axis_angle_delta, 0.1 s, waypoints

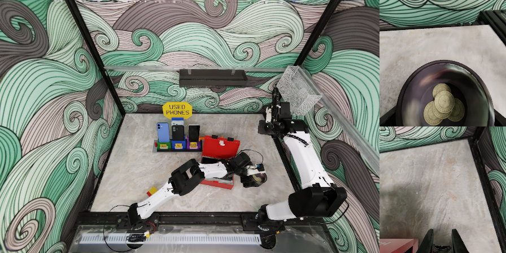R 380 -325 275, 60 -11 -79, -18 -98 0, 23. L 217 -319 37, -10 -85 -52, -99 10 1, 92. Camera -120 60 894, 64 0 -77, 0 -100 1

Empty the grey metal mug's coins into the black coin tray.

right position: 0.0 0.1 0.0; rotation: 0.61 0.63 0.48 0.4; gripper: 2.3
left position: -0.2 -0.8 -0.6; rotation: -0.78 -0.60 0.16 1.3; gripper: 9.2
